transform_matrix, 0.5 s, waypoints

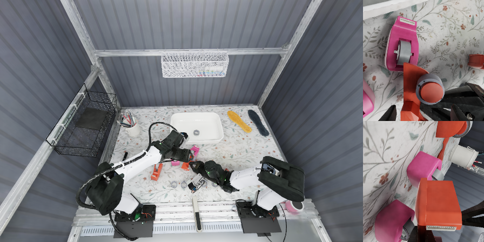R 223 12 77, 61 65 -45, 6 52 85, 9. L 247 36 125, 20 -55 -81, -45 -79 43, 58. Camera -121 66 886, 63 0 -77, -2 -100 -1
right matrix: -0.789 0.063 0.611 0.223 0.548 0.521 0.655 0.012 -0.276 0.851 -0.446 0.077; gripper: 0.009
left matrix: 0.872 -0.447 0.198 0.247 -0.277 -0.785 -0.553 0.036 0.403 0.428 -0.809 0.125; gripper: 0.058

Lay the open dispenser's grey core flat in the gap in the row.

right matrix: -0.789 0.063 0.611 0.223 0.549 0.519 0.655 0.012 -0.276 0.852 -0.445 0.077; gripper: 0.000
left matrix: 0.857 -0.463 0.228 0.252 -0.259 -0.769 -0.584 0.028 0.446 0.441 -0.779 0.134
